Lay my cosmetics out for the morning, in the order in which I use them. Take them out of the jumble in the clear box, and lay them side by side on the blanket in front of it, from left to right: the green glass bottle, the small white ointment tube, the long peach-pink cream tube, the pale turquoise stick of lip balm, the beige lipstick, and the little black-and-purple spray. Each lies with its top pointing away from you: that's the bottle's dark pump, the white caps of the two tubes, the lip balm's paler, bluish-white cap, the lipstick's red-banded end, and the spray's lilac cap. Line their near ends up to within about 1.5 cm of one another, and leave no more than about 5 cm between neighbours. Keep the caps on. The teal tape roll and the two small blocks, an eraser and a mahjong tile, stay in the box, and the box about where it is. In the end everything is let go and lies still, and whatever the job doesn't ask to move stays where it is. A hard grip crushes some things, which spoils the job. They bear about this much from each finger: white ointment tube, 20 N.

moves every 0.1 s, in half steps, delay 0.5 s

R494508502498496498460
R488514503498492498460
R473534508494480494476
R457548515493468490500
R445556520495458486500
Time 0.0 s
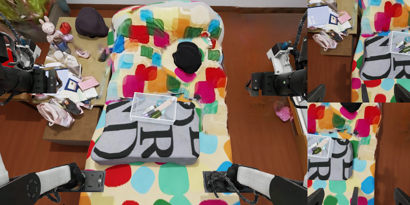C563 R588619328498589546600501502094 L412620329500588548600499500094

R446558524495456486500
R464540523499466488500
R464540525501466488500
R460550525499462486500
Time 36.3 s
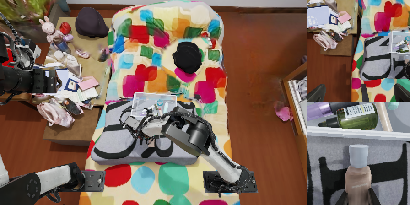C563 R498726322515594531599486495025 L412620329500588548600499500094

R493544484490496505500
R493542484490496505500
R493540484490496505500
R493540484490496505500
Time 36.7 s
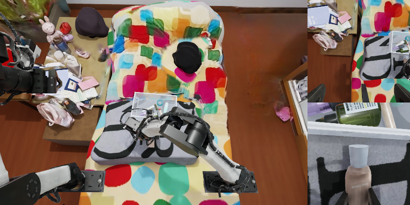C563 R498729322515594531599486496025 L412620329500588548600499500094

R493540484490496505500
R493540484490496505500
R493538484490496505500
R493536484490496505500
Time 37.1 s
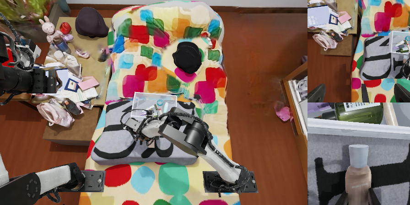C563 R498730322515594531599486496025 L412620329500588548600499500094

R495536484490496503500
R495536484490496503500
R495536484490496503500
R495536484490496505500
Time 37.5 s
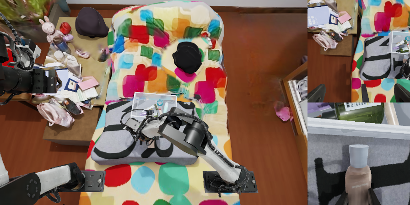C563 R498731322514594531599486496025 L412620329500588548600499500094

R493536484490496505500
R493532484490496505500
R493524486492496505500
R493522488492496505500
R493522488492496503500
R495522488492496503500
R495522488492496503500
R495522490492496503500
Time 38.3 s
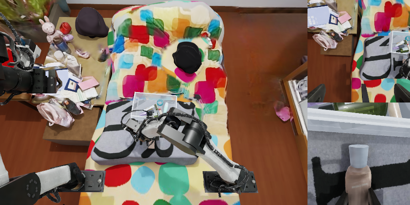C563 R498732322514594530599486496025 L412620329500588548600499500094

R495522490492496503500
R495522490492496503500
R495522490492498503500
R495522490494498502500
R495522490494498502500
R495520490494498502500
R495520490494498502500
R495520490494498502500
R495520490494498502500
R493522488494498502500
R491522489494498504500
R492514495496498504500
R490504501498498506500
R492502501
R494502500
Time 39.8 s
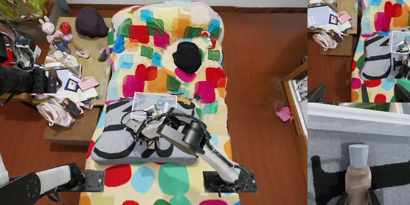C563 R498733321514595529599486497025 L412620329500588548600499500094

R496502500
hold
hold
hold
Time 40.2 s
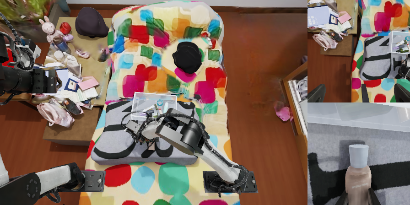C563 R498735320514595528599486498025 L412620329500588548600499500094

hold
hold
R504500500
R504500498
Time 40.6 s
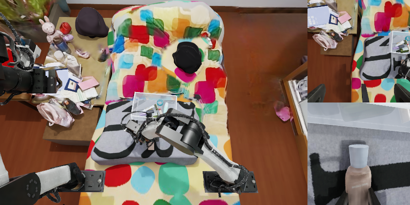C563 R497735320513595528599487498025 L412620329500588548600499500094

R504500498
R504500498498500498514
R504500500498502498511
R504500500500502498506
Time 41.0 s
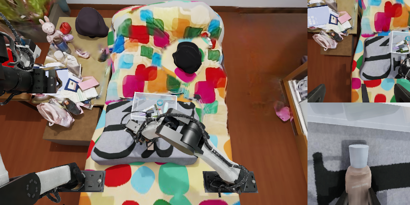C563 R497735320511595528599488499025 L412620329500588548600499500094

R504500498
R504500498
R504500500
R506500500500502498518
R506500502500502498518
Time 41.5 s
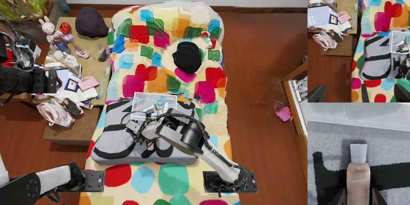C563 R497735320511595528599489499036 L412620329500588548600499500094

R506500500500502498509
R504500500
R504500500
R504500500
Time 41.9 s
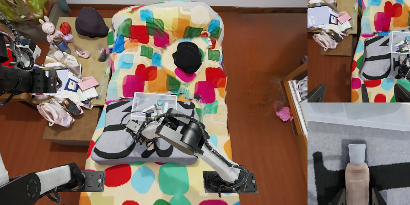C563 R497735320511595528599489499040 L412620329500588548600499500094

R502484500
R502470500
R498432500
R498396502
R506364530504506500495
R518350555510510501495
R533378572512512499494
R548410585514514495494
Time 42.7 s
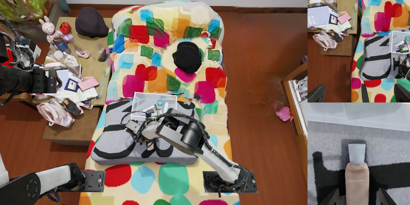C563 R497735320512595527599488499053 L412620329500588548600499500094

R555434588516512493494
R553446588518510493494
R547446593522510494494
R542444601524510496500
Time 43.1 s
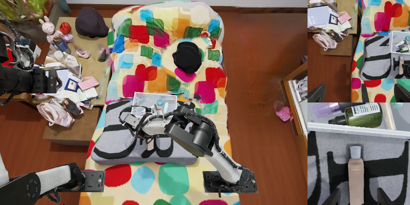C563 R497720323511595528599490497048 L412620329500588548600499500094

R522446581522508498500
R518450585524508500500
R523460591526508500500
R527466598526510502500
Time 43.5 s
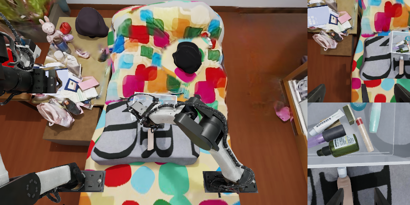C563 R505716334515594530599488490040 L412620329500588548600499500094

R532476604526512502500
R527484594524510500500
R520494581522506498500
R514500559518504497500
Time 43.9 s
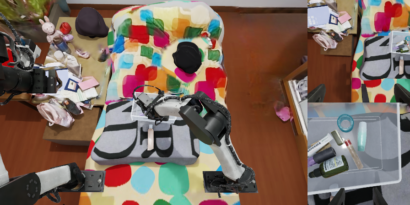C563 R511714343518593533598487484038 L412620329500588548600499500094

R514504551516504497500
R510502549516504497500
R510502547516506497500
R509500545516506497500
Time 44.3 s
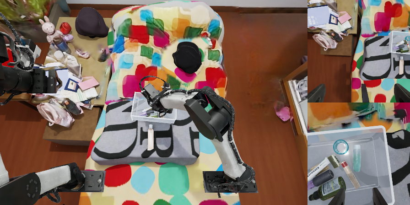C563 R516712355518590539597490478038 L412620329500588548600499500094

R509498543514506497500
R507494540514504497500
R507496536514504497500
R506500532512504497500
